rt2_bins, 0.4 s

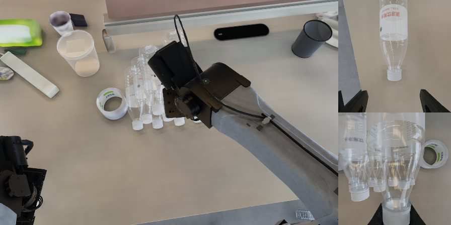R 357 -63 174, 43 -3 -90, -2 -100 2, 30. L 192 344 97, 7 41 -91, 98 -18 -1, 74. Camera 101 10 700, 40 -6 -91, -14 -99 0

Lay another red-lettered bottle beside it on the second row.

0 128 128 128 128 128 128 213 128 128 128 128 128 128 49
